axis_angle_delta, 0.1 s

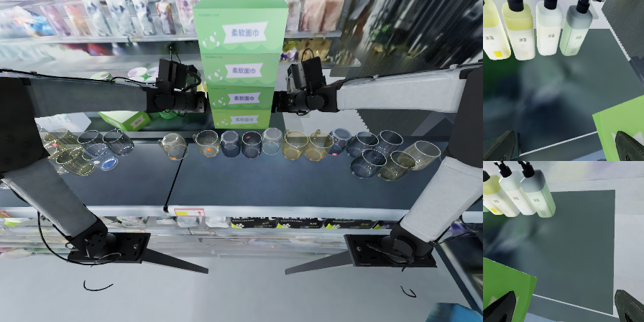R 470 -133 167, 75 29 -59, 21 -96 -20, 91. L 472 156 169, 74 -32 -59, -25 -95 19, 90. Camera -76 -3 545, 59 3 -81, 1 -100 -3

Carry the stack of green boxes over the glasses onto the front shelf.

right position: -6.2 3.8 3.2; rotation: 0.58 -0.04 0.81 6.3; gripper: 9.2
left position: -6.4 -4.6 3.2; rotation: -0.63 -0.07 -0.78 6.4; gripper: 9.2
